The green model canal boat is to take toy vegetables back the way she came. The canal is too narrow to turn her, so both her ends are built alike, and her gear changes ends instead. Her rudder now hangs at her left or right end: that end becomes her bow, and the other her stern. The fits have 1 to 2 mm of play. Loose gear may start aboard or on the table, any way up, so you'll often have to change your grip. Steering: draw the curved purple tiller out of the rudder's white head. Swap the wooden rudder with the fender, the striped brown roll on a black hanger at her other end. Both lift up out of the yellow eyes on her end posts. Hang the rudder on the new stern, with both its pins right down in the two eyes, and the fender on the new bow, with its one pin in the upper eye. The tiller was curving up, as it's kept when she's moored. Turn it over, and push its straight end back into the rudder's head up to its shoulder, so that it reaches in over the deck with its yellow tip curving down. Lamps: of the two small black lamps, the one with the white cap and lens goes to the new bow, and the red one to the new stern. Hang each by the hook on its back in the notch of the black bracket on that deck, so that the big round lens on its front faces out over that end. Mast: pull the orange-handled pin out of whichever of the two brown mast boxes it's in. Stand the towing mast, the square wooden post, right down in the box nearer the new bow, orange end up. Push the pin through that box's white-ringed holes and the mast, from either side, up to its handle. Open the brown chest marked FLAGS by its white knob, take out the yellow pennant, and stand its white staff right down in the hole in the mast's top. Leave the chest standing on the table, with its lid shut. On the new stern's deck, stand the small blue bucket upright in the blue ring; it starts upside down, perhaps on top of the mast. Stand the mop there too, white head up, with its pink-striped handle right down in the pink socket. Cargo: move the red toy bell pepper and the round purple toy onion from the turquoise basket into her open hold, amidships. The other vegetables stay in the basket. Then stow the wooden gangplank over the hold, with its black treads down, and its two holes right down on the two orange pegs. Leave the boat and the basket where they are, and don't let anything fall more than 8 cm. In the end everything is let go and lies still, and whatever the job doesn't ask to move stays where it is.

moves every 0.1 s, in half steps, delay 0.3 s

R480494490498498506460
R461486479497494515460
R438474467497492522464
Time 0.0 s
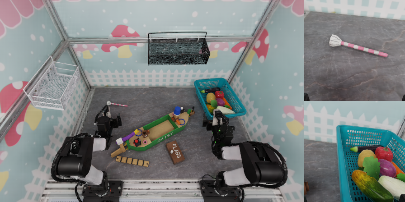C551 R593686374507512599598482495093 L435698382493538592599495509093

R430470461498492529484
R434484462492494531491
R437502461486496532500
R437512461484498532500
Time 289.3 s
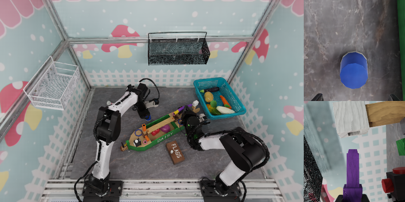C551 R552682384500509600484598491016 L491708386525597508535499406065

R506504506
R501504503
hold
hold
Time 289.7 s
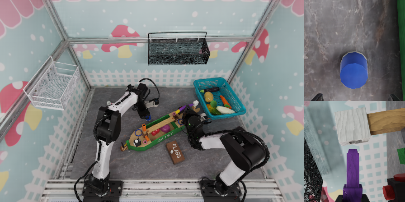C551 R554683385501509600484598491016 L491708386525597508535499406065

hold
hold
hold
hold
hold
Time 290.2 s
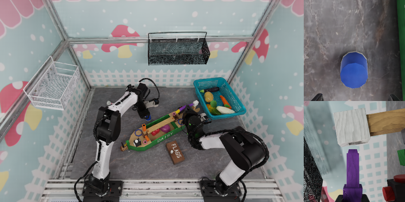C551 R554683385500509600484598491016 L491707386525596509535499406065

R501504498
R503506499
R503506499
R501504498
R501504498
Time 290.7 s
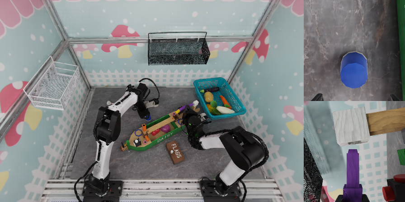C551 R554683385500509600484598491016 L491707386525596509535499406065

R499504497
R499504497
R499504497
R501504498
hold
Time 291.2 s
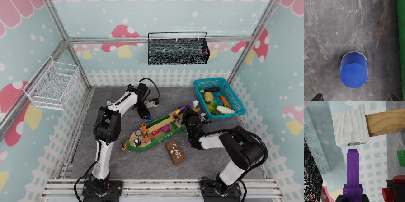C551 R554683386500508600484598492016 L491707386525596509535499406065

hold
hold
hold
R501500498
R501502498
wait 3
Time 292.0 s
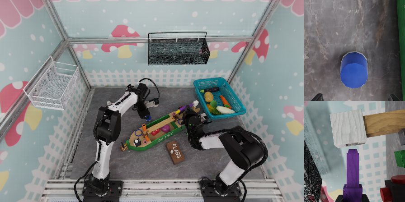C551 R554684385500509600484598491016 L491707386525596509535499406065

hold
R502496501
R503494502
R505494503
R507494504
R508492505502500501490
R507492504
R507492504
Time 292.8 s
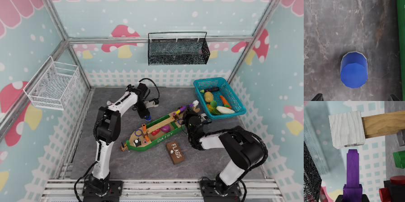C551 R555684385500509600484598491016 L491707386525596509535499406065

R504494505
R504494505
R502494504
R501494503
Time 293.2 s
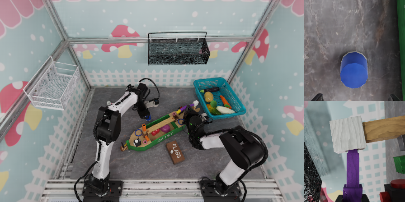C551 R555684386500509600484598491016 L491707386525596509535499406065

R501494503
R501494503
R501494503
R502494501
R501494503
R499494502
R499494502
R499494502
R499494502
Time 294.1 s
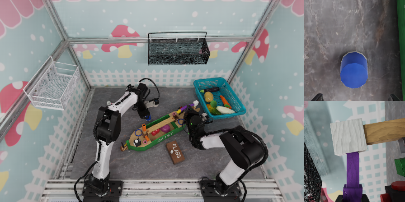C551 R556684386500509600484598491016 L491707386525596509535499406065

R499494502
R496496499
R494498498
R496502499
R502504501
R502506501
R502508501
R502506501
R504506501
R504506501
